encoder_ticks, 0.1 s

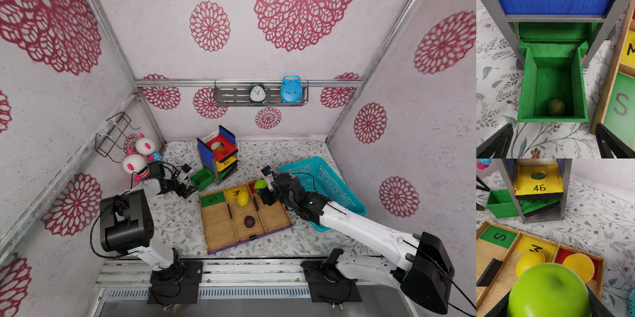R joints 43 74 50 -14 5 6, 290 -49 183, 64 46 -61, 59 -81 1, 64. L joints 17 99 54 -20 41 53, 377 307 73, 49 -53 -69, -73 -68 0, 91. Camera -61 61 800, 64 0 -77, -1 -100 0
2543,2893,2618,1890,2106,2111,64,2238,3174,2659,1817,2510,2655,91

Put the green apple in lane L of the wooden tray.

2554,2835,2529,1923,2136,2145,60,2238,3174,2659,1817,2510,2655,92
